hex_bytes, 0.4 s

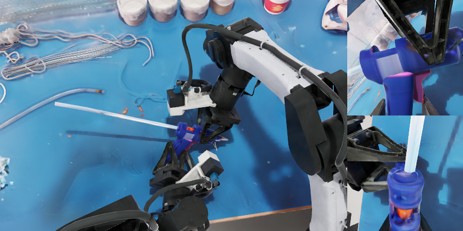R 46 830 279, -40 75 -53, -23 48 85, 25. L -9 850 250, 2 20 98, 71 68 -16, 39. Camera 904, -2 93 36, 100 2 0

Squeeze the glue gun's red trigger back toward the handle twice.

800800800800800800FFF7F47FA7FF8077FF808FFF
